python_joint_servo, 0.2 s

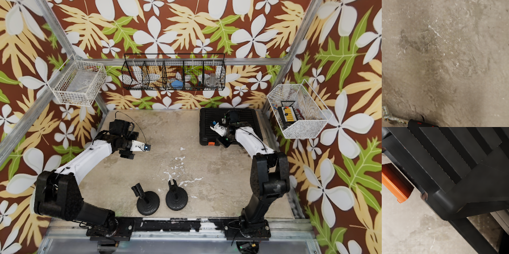R joints 8 101 76 -41 -3 -40, 411 -240 114, 38 9 -92, 70 -68 22, 49. L joints -10 87 62 -37 0 89, 366 246 130, 46 -8 -89, -87 15 -46, 89. Camera -101 -70 889, 62 2 -79, 1 -100 -2
right.servo_j([0.131, 1.768, 1.332, -0.715, -0.051, -0.698])
right.gripper.move(0.049)
left.servo_j([-0.169, 1.522, 1.089, -0.641, -0.004, 1.560])
left.gripper.move(0.089)

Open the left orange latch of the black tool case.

right.servo_j([0.043, 1.855, 1.432, -0.798, -0.180, -1.060])
left.gripper.move(0.090)
